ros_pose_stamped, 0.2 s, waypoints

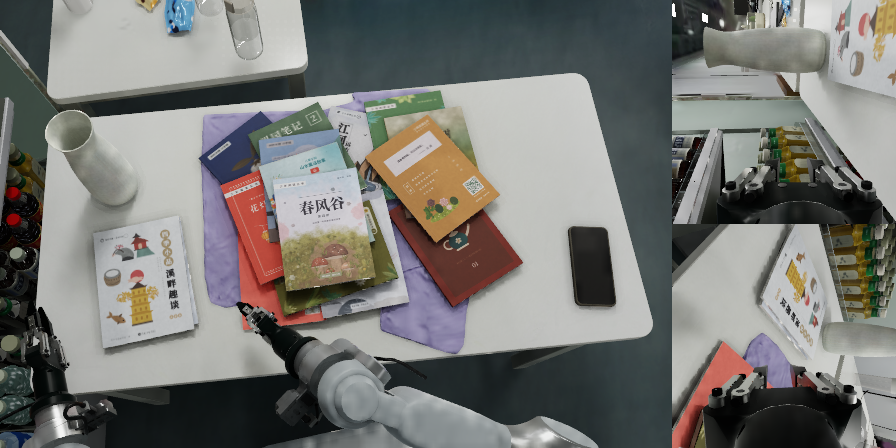R 433 112 85, 65 51 -56, 45 35 83, 26. L 500 464 108, 96 20 -18, -17 -4 -98, 30. Camera 185 -4 1133, 33 -7 -94, -20 -98 0
right_pose: {position: {x: 0.4331, y: 0.1115, z: 0.0853}, orientation: {x: 0.389, y: 0.794, z: 0.419, w: 0.206}}
right_gripper: {position: 0.0255}
left_pose: {position: {x: 0.5005, y: 0.4639, z: 0.1083}, orientation: {x: -0.597, y: 0.481, z: -0.406, w: 0.497}}
left_gripper: {position: 0.0303}

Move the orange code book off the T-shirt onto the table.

right_pose: {position: {x: 0.4448, y: 0.0482, z: 0.1003}, orientation: {x: 0.401, y: 0.800, z: 0.400, w: 0.200}}
right_gripper: {position: 0.0263}
left_pose: {position: {x: 0.5005, y: 0.4640, z: 0.1084}, orientation: {x: -0.597, y: 0.481, z: -0.407, w: 0.497}}
left_gripper: {position: 0.0301}
